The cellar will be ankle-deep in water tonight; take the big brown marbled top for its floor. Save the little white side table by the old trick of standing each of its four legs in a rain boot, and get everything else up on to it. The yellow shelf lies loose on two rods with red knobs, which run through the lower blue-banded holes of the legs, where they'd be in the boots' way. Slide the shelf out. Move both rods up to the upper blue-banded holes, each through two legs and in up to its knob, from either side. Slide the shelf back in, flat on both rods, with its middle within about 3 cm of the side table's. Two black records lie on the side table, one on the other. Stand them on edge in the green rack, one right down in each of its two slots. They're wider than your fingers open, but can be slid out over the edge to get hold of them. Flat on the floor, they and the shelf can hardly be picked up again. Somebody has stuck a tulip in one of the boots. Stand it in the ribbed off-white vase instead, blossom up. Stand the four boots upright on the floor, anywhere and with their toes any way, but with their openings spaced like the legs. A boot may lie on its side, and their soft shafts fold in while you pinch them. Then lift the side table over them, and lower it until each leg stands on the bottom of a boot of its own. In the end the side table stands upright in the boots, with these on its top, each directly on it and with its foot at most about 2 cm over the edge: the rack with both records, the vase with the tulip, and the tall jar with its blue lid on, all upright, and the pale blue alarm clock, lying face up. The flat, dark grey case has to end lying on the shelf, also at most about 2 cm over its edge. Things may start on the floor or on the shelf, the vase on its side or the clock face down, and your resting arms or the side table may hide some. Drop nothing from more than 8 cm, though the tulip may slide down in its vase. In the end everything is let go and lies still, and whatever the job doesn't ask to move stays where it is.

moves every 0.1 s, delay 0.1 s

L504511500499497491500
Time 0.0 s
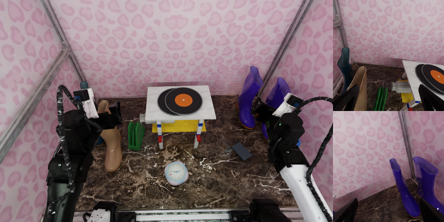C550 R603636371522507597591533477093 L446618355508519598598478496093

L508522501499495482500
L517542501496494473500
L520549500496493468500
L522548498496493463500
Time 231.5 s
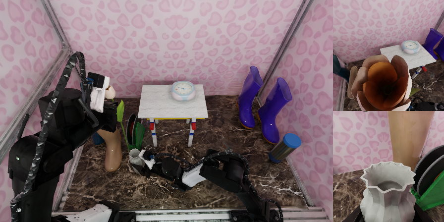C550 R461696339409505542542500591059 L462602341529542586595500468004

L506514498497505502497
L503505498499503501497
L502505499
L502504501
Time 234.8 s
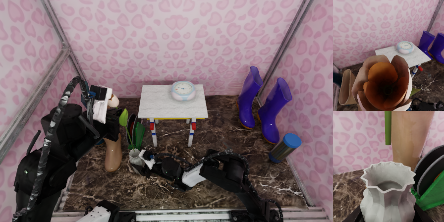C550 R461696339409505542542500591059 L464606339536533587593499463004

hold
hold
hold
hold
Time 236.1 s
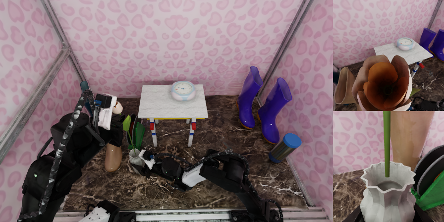C550 R461696339409505542542500591059 L465613338536532588593500462004

L499510500
L500514500
L499519499
L499522499503500500497
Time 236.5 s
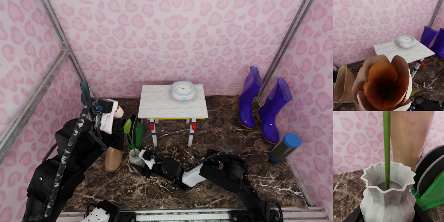C550 R461696339409505542542500591059 L465618338536532588593500462004

L498525498
L498525498502500500497
L499513498
L499502499
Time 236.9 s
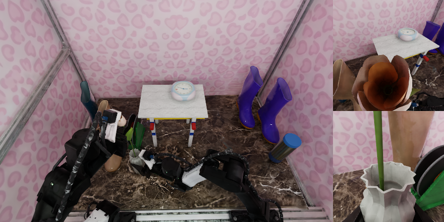C550 R461696339409505542542500591059 L465629337535534587593501462004

L499494500503500500497
L499494499
L499496498
L499496498
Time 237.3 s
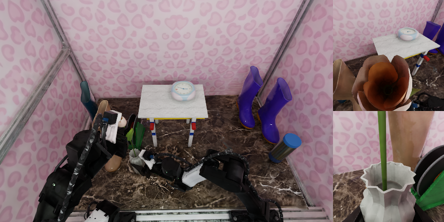C550 R461696339409505542542500591059 L465629338535533588593501463004

L499497498
L499497499
L499498499
hold
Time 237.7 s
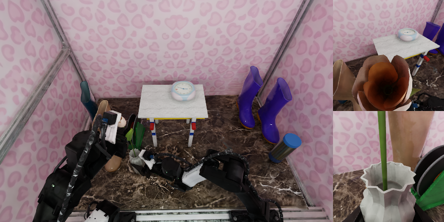C550 R461696339409505542542500591059 L465629337535532588593501462004

hold
hold
hold
L501509501501501499497
L501519501503501498497
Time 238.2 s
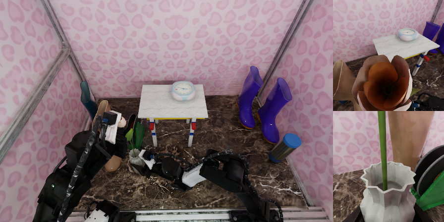C550 R461696339409505542542500591059 L465629337535531588593502462004

L502533501
L502541502
L502537502500501499497
L502533502
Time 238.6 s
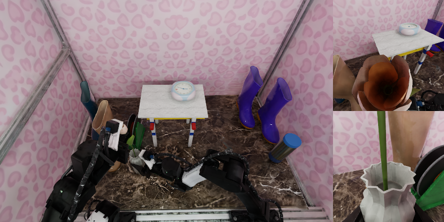C550 R461696339409505542542500591059 L464640337535531589593502463004

L502527501500501499497
L502526500499501500497
L502517500
L502510501
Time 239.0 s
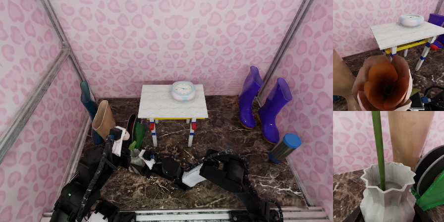C550 R461696339409505542542500591059 L464649337535531588593502463004

L502504501
L502504500
L502505500
L502505500
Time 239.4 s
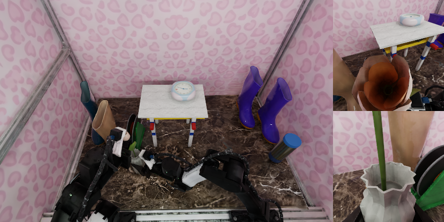C550 R461696339409505542542500591059 L464649337535531589593502463004

L501505500
L501503500
L501502500
hold
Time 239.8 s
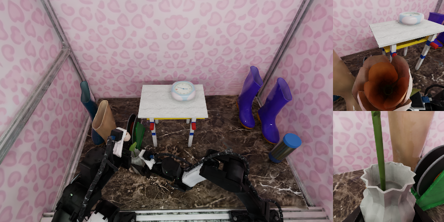C550 R461696339409505542542500591059 L464650337535531588593502462004

hold
hold
L500501500500500500540
L500500500500500500540
L500500500500500500528
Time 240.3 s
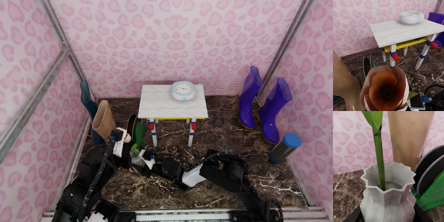C550 R461696339409505542542500591059 L464650337536531588592502462029

hold
hold
hold
hold
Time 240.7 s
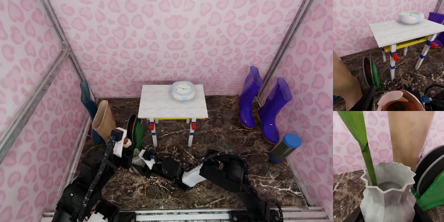C550 R461696339409505542542500591059 L464650337536531588592502462043

hold
hold
L494502488497499501500
L488503477495498502500
L484497465495500502500
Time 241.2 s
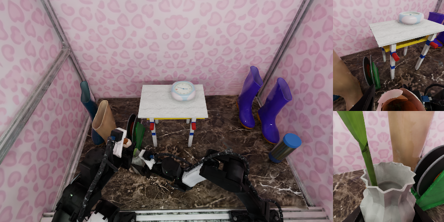C550 R461696339409505542542500591059 L464651336536532588592502462043

L482489460497501501500
L484490471497501501500
L489496482496502501500
L490503492494501502500
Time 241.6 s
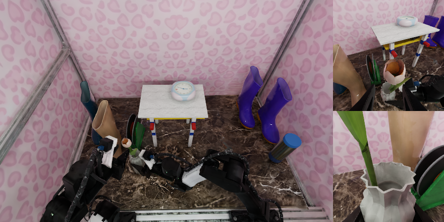C550 R461696339409505542542500591059 L459645326536530588592501462043

L493504493494503501500
L495502492494504501500
L497501493495506500500
R500492499500500499490 L496501494495505500500
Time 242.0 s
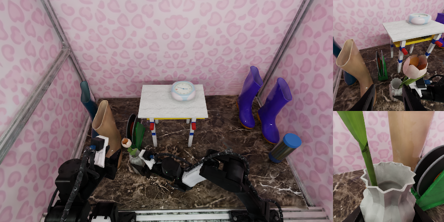C550 R461696339409505542542500591059 L452645326527533591596502471043

R500483499499500497490 L492501496495503499500
R500471500500500499490 L492500496495502499500
R499460500501500502490 L491499497495501499500
R498462501502500505490 L486498499495498498500
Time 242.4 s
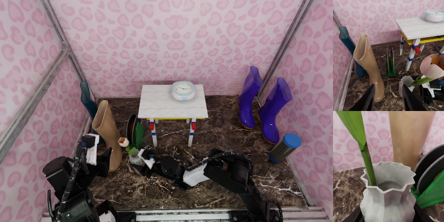C550 R461694339410511541541500591059 L442644327515537592598503483043

R498468502503500506490 L481497500495495497500
R497475502503500506490 L489498500497497497500
R497478502503500506490 L500500499498501497500
R496476502503500507490 L509501498499504497500
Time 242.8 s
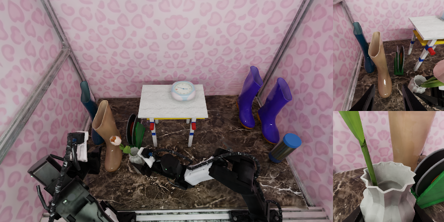C550 R461692339410512541541500591059 L434643328506540591600503492043

R496475502503500507490 L509500497499504497500
R496475502503500507490 L508500498499503497500
R496475502503500507490 L508500498499503497500
R497477502503500507490 L506500499499502497500
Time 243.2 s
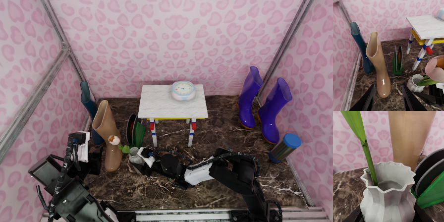C550 R461691339410512541541500591059 L436643327509541591599502489043

R498482501502500506490 L504500499
R499491501501500503490
hold
R500502500
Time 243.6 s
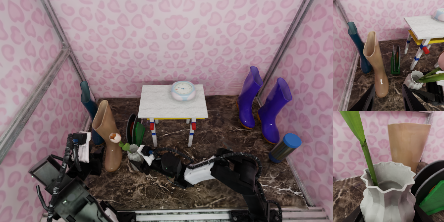C550 R460685339409505541541500591059 L437643327511541591599501488043

R500504500
R500504500
R500503500
R500503500
R500503500
R500503500
R500503500
R500503500
R509496504499502497490
R519488507498505496490
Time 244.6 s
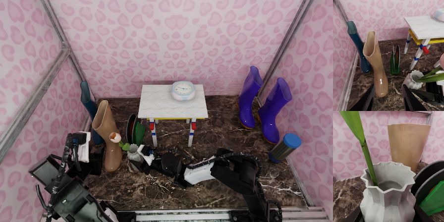C550 R460685339409505541541500591059 L437644327511541590599500488043

R531473511498507495490
R541463514498510496490
R546462517498511495490
R548467519497512493490
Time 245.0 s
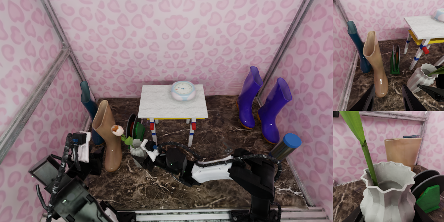C550 R467671340410504544544500590059 L437644327511541590599500488043

R548476516496511491490
R547481513495511490490
R546484511495510490490
R545484511494510489490
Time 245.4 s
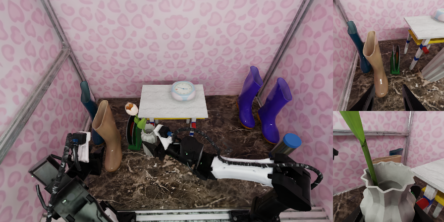C550 R481651343415502553553500585059 L437644327511541590599500488043

R545482510494509490490
R544476510495509491490
R543468509496509493490
R543465508496509494490
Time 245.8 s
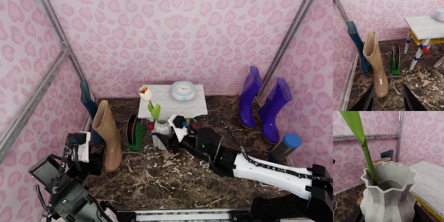C550 R495638345419506559559500581059 L437643327511541591599500488043

R543464507496509494490
R543466507496508494490
R538465517497509495490
R532464526498509496490
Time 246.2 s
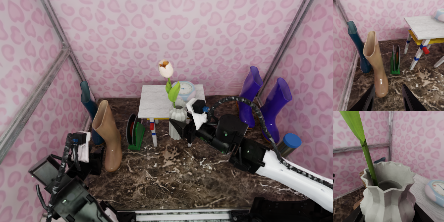C550 R509618346424504565565500576059 L437643327511541591599500488043

R513477544498508497490
R494491558498506497490
R477514566496505495490
R469527568495504494490
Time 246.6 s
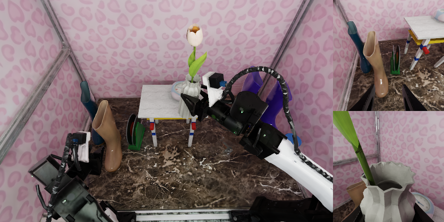C550 R517603358431498573573501569059 L437643327511541591599500488043

R472526554497502496490
R478516543500502499490
R482510531502501500490
R483507527
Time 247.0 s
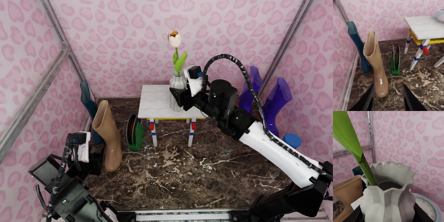C550 R508612374433508574575501567059 L437643327511541591599500488043

R488506521
R492506516
R496504512
R497502510
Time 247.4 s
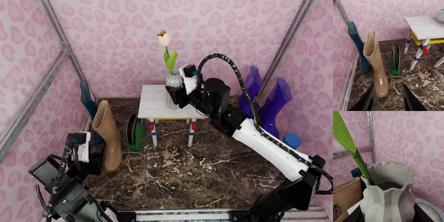C550 R505613377433506574574501567059 L437643327511541591599500488043

R497503510
R497504510
R498504509
R499504507
